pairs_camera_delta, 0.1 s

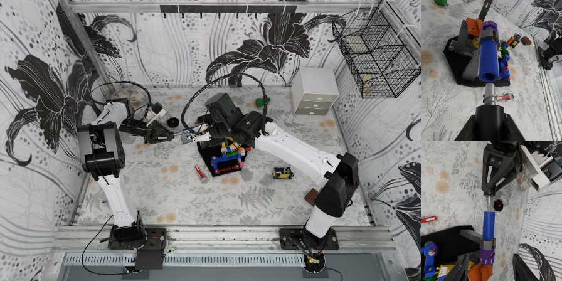R -35 -36 784, -57 0 82, -22 -96 -15, 49. L -164 -19 896, 91 24 35, 20 48 -85, 27. Camera 903, -1 -52 -86

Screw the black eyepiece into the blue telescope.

R: grip=+1 | L: position x=+0 y=-1 z=+1 rotation rx=+0.4 ry=-0.2 rz=+0.1 grip=-27
